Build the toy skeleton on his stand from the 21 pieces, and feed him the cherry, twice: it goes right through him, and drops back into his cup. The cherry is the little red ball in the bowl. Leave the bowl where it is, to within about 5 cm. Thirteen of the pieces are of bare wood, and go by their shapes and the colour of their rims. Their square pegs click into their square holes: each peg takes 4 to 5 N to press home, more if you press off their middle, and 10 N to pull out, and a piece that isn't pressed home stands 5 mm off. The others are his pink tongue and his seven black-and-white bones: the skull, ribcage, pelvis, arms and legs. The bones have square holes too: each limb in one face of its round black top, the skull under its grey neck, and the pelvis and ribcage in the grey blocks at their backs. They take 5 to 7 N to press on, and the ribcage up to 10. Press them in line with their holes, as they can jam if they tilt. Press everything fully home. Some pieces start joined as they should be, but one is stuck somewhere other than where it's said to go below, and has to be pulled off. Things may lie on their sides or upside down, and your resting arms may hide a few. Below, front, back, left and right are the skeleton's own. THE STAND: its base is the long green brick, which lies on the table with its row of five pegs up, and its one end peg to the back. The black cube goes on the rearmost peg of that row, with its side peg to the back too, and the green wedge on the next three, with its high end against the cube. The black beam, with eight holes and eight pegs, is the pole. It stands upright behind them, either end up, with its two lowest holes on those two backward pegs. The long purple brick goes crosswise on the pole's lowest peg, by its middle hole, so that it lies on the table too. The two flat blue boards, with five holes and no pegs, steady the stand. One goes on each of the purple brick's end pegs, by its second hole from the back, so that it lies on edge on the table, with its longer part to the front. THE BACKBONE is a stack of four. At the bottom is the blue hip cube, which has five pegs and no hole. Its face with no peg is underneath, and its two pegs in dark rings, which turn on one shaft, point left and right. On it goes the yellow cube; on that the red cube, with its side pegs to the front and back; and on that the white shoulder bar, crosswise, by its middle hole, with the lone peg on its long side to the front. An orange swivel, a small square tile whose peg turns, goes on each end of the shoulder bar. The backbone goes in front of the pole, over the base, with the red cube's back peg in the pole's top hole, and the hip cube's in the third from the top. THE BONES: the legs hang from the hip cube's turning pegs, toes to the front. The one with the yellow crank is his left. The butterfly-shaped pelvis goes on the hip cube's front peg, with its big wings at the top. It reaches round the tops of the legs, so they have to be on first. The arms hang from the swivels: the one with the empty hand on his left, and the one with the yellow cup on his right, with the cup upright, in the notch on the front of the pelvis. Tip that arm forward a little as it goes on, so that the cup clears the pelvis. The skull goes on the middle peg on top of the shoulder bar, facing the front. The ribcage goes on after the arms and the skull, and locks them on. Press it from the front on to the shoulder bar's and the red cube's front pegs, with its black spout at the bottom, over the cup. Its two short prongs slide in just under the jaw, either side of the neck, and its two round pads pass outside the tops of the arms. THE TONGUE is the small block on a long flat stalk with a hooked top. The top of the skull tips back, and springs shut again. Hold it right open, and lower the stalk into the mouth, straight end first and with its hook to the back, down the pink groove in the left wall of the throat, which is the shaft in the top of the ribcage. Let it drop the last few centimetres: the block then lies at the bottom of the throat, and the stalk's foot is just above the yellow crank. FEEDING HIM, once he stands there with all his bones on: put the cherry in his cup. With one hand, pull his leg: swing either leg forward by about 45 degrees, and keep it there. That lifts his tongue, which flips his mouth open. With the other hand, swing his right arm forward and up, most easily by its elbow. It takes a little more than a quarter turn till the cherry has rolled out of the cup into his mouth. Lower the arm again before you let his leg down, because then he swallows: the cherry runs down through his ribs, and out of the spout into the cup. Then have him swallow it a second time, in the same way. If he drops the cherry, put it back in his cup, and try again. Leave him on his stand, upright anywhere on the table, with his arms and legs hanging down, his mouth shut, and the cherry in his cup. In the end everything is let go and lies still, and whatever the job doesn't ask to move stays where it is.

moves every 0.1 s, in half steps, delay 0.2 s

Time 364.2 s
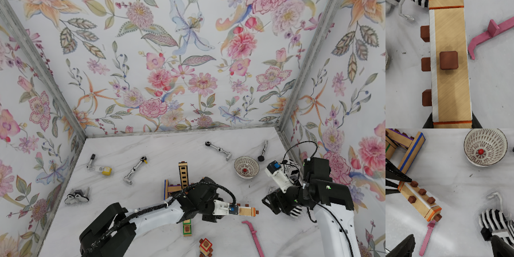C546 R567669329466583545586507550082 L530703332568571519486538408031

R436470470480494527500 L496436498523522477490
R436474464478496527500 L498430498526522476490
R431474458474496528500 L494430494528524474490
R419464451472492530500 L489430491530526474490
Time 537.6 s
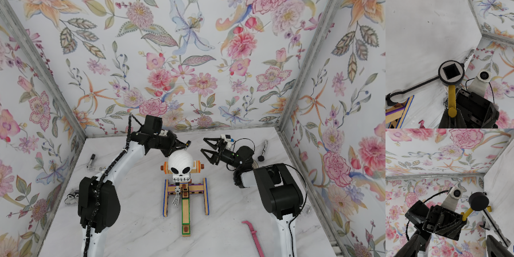C546 R507674391414488550485599497071 L491676392575560529544423545007

L523426481513510485494
L523428479511510485494
L523428479511510485494
L523430479511512487494
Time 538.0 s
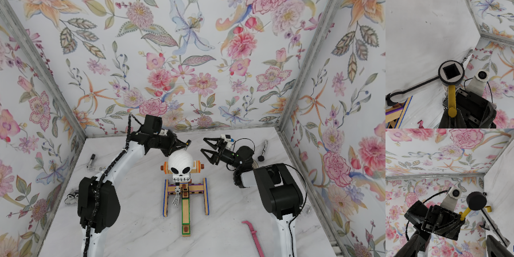C546 R507674391414488550485599497071 L491675392575559530544422545007

L523428479511512487494
L523430479511512487494
L523430479511512487494
L523434479511512487494
L523434479511512487494
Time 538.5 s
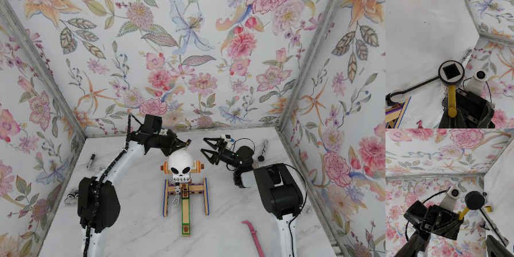C546 R507674391414488550485599497071 L491675392575559530543422545007

L523434479511512487494
L521434479511512487494
L521434479511512487494
L519438481511510489494
L519444483511508489494
L517448485509508491494
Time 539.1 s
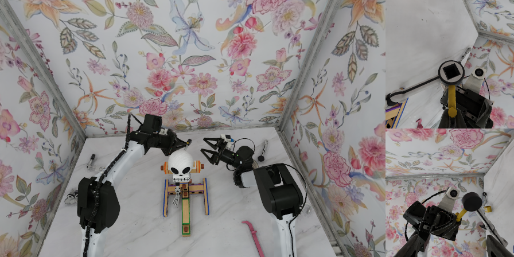C546 R507674391414488550485599497071 L492673391576557530543421544007

L517450485509508491494
L517454485509508491494
L517454485509508491494
L517454485509508491494
